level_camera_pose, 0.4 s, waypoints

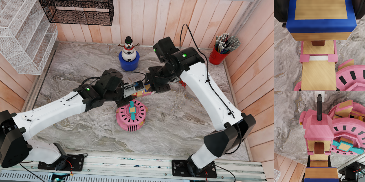R 59 599 368, -43 89 12, 28 26 -92, 30. L -2 665 370, 65 66 38, 28 26 -93, 31. Camera 853, 2 86 50, 100 -2 0
R515650342457589512528526408030 L500666343565566538528526407031

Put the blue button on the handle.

R515654344455588513528528408018 L500666343565566538528526407018
